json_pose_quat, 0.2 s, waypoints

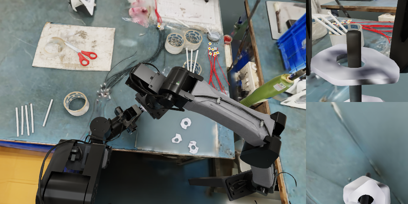R 351 31 150, 29 5 -96, -81 -52 -28, 43. L 356 45 93, 39 -92 -5, -91 -38 -15, 7. Camera 128 152 744, 35 -22 -91, -26 -96 13
{"right": {"position": [0.351, 0.031, 0.150], "rotation": [0.096, -0.864, 0.480, -0.115], "gripper": 0.043}, "left": {"position": [0.356, 0.045, 0.093], "rotation": [0.335, 0.573, -0.445, 0.601], "gripper": 0.007}}

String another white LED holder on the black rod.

{"right": {"position": [0.351, 0.031, 0.142], "rotation": [0.088, -0.866, 0.480, -0.112], "gripper": 0.056}, "left": {"position": [0.355, 0.045, 0.093], "rotation": [0.336, 0.575, -0.444, 0.599], "gripper": 0.000}}
